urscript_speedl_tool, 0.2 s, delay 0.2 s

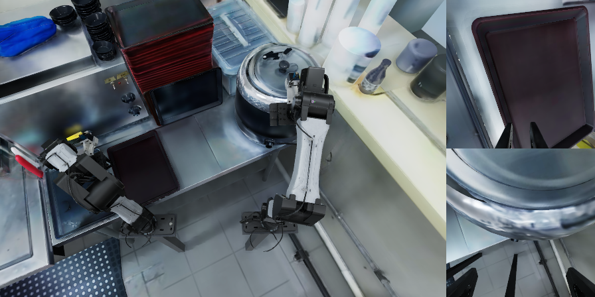R 208 668 468, -2 87 50, 100 0 6, 95. L -444 894 394, 29 89 35, 91 -36 19, 20. Camera 992, 0 89 46, 100 0 0

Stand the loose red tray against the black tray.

speedl(in_tool([0.000, 0.000, 0.000, 0.00, 0.00, 0.00]), a=5) # right
rq_move(0) # right
speedl(in_tool([-0.048, -0.090, 0.003, -0.18, 0.02, -0.40]), a=5) # left
rq_move(201) # left
